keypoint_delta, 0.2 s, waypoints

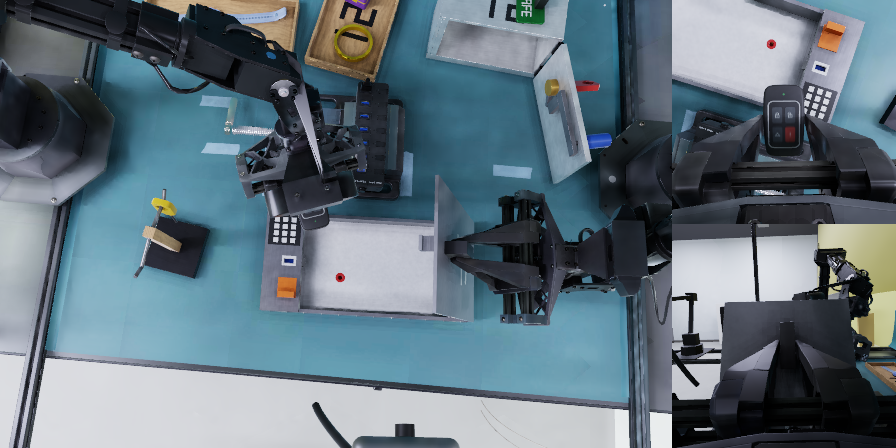R 149 578 86, -94 -34 5, 5 1 100, 14. L -29 683 169, 11 91 -41, -97 0 -25, 40. Camera 790, 1 98 20, 100 -1 0

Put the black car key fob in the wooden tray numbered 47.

R500500500501500506500500494 L481495532528500500502500508
